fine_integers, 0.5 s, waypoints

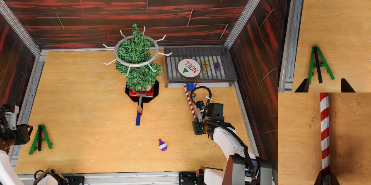R 254 -329 27, 37 4 -93, 16 -99 2, 10. L 199 413 207, 57 5 -82, 7 -100 0, 42. Camera -20 -46 924, 46 0 -89, -2 -100 -2
25373,-32913,2709,-30647,-2552,-5916,996,19912,41325,20679,-29716,-1081,-9306,4174

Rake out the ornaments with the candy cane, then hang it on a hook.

19314,-35094,2350,-29539,-6345,-5318,0,19913,41334,20699,-29709,-1085,-9311,4112
